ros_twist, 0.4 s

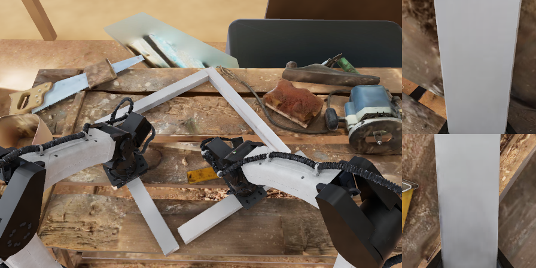R 257 -133 30, 15 -23 -96, -83 -56 1, 40. L 299 200 28, 11 9 -99, 56 -83 -1, 40. Camera -35 -11 784, 54 1 -84, 2 -100 0

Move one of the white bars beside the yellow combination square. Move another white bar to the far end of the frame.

right_twist: {linear: {x: 0.001, y: 0.000, z: -0.001}, angular: {x: 0.00, y: 0.00, z: 0.00}}
right_gripper: {position: 0.000}
left_twist: {linear: {x: 0.000, y: 0.001, z: -0.005}, angular: {x: 0.01, y: 0.02, z: 0.00}}
left_gripper: {position: 0.000}
